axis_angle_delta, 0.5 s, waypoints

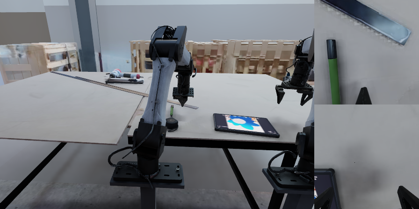R 398 -403 100, 13 -1 -99, -18 -98 -1, 95. L 462 95 53, 36 -3 -93, -9 -100 0, 0. Camera -426 180 391, 93 5 -36, 6 -100 0

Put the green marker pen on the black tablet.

right position: 0.0 0.0 0.0
left position: 1.3 5.0 0.8; rotation: -0.04 -0.80 0.60 3.5; gripper: 4.5
